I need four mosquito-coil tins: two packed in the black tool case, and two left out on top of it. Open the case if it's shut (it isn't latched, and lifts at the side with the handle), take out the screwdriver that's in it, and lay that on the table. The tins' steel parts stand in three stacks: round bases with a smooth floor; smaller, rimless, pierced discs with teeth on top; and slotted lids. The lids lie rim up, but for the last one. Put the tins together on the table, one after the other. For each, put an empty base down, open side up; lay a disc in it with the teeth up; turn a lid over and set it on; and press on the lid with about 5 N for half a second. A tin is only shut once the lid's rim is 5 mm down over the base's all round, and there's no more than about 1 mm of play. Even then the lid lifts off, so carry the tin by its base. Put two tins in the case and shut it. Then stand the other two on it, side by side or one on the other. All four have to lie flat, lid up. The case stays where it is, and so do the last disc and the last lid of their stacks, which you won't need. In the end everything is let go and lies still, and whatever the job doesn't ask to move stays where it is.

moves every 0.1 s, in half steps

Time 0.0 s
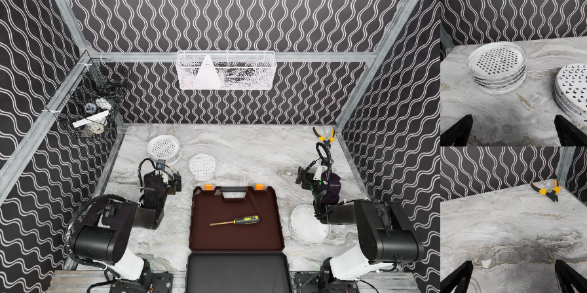C550 R591698383510537592598513485096 L440699379499536593600506499095

R503500480488498501493 L521492489492510500500
R506498462478494499493 L543486477482520499500
R507494444470492498490 L564474466476530501494
R506496436464490498494 L578466463472538502494
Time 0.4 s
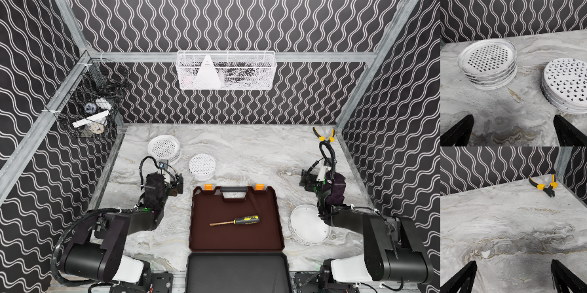C550 R592696379509542590598512485086 L444697376505541591600505493093

R502510430456488499490 L588476457466542504492
R502518428450486497493 L591492447456546509495
R501514424448484497488 L602506434449552513492
R501512418448482497492 L610510425447558517494
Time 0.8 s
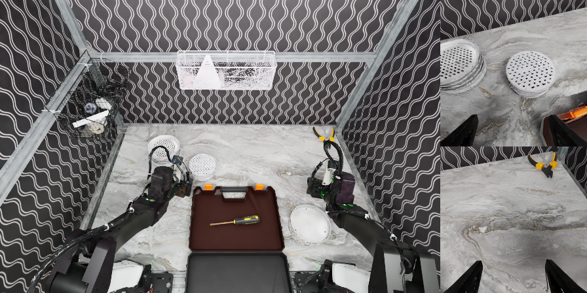C550 R593696369506559581599508486073 L459691371523554581595504470083

R501510410446482497487 L623514413443564523490
R500508404444480497491 L630516402442568530493
R500506396438478498485 L636522396440574540490
R501504388436476498490 L634528390439576548493
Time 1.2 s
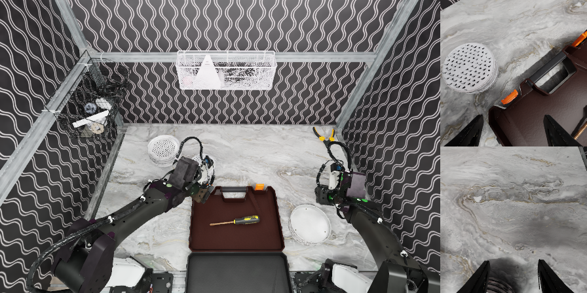C550 R596696358503577564600504491056 L482690360539574554578503438071

R501502376432474498483 L627528386443574555489
R500502364428474496488 L621522385449574559492
R498500362428472496484 L606518390458570561490
R498500364428472496490 L590514398466564562494
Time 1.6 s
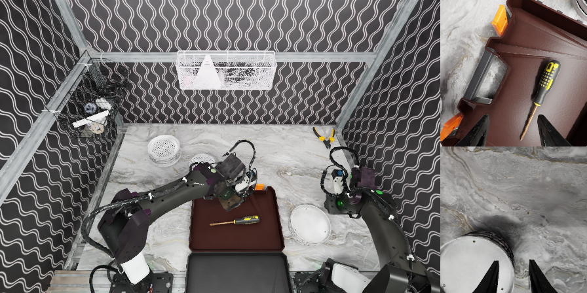C550 R597695342500592538600500500035 L509692346533592519546502411058

R498502398446480497495 L565512414473554558493
R498502430464486500500 L546510425481548555500
R496498458480492499500 L505510450487530543500
R499494478490494499500 L478508469492516531500
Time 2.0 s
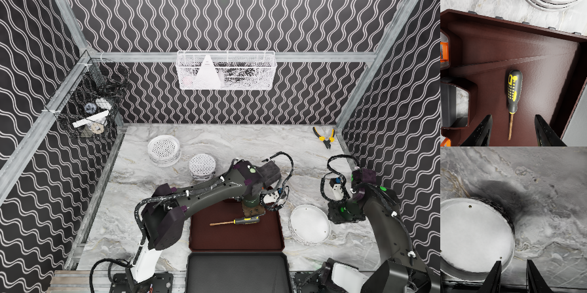C550 R597696331498598518600500507030 L525693334515599503519500402051

R499492488494496498500 L463506482493506522500
R502490492 L468502496497502516500
R502492494 L478500499499500510500
R500496496 L484500501498500508500
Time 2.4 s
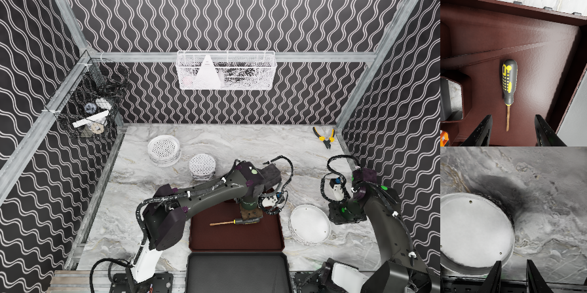C550 R597695330499599516600500509030 L521693332509600501517499401051

L490500503
L494500504
L498502504
L498504500
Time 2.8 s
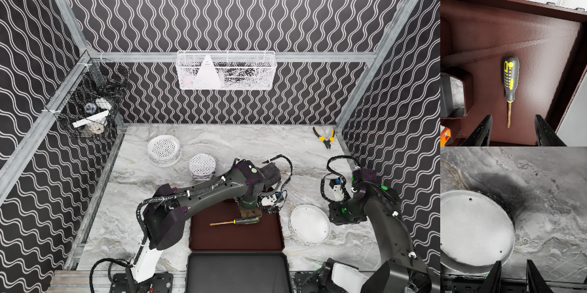C550 R597695329499599515600500509030 L520693333508600501517499401051

hold
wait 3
L506530506
L509558514500498500500
L511584515
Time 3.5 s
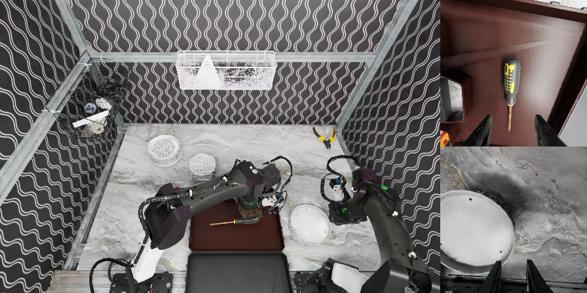C550 R597695329499599515600500509030 L521697334507600500517499401051

L509598517
L509588514
L511572511502498496500
L511560509504498494500
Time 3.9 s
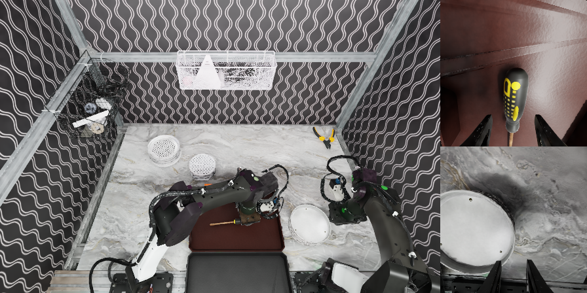C550 R597695329499599515600500509030 L521709335505600499518498402051

L510558507504498494500
L506544506
L504528504
L504514502
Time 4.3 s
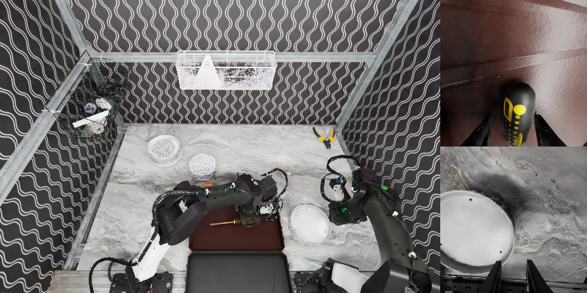C550 R597695329499599515600500509030 L522715336507600500518499402051

L502508500
L498508498500498500460
L496508498500498500460
L496508496500500500477
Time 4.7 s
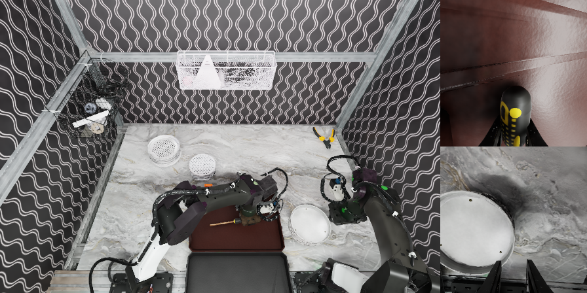C550 R597695330499599516600500509030 L523715336508600501518500402027

L496506496500500500483
L496506496498500500483
L496506496498500502483
L496476496
L496444498
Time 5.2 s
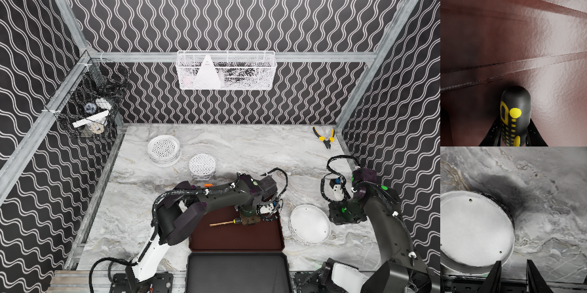C550 R597695330499599516600500509030 L523715336507600501518499402027

L494408498
L496376500
L468362498
L431358492
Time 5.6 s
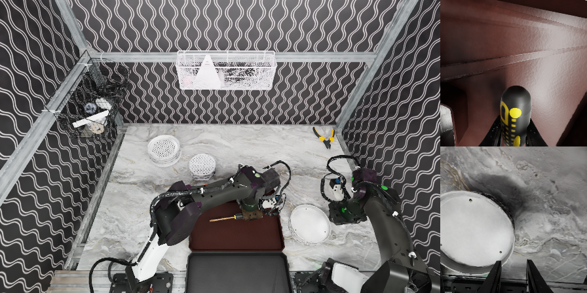C550 R597695330499599516600500509030 L522703336506600500519499402027

L377384485
L345414483
L322452478
L329472482
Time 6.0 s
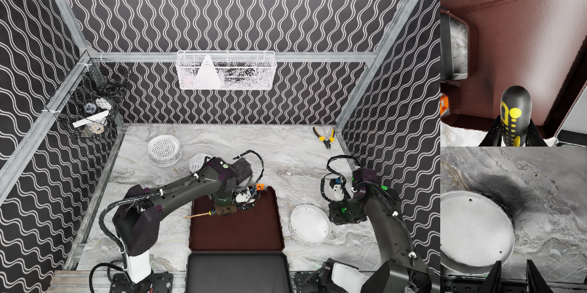C550 R597695330499599516600500509030 L500693335505600500522499402027

L341482487502508496490
L347484489504510492490
L353496493505512490490
L355508493505514490490
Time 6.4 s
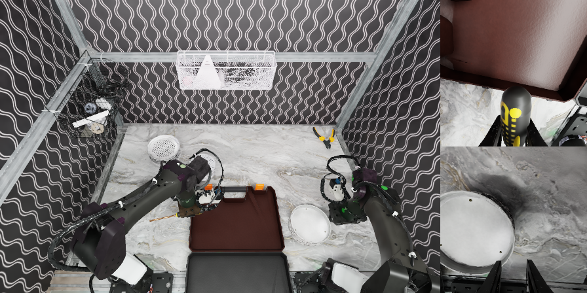C550 R597695330499599516600500509030 L467694333504600499526498403027

L361526492506516492490
L367538492506518492490
L396536496508520492490
L420528503509522489490
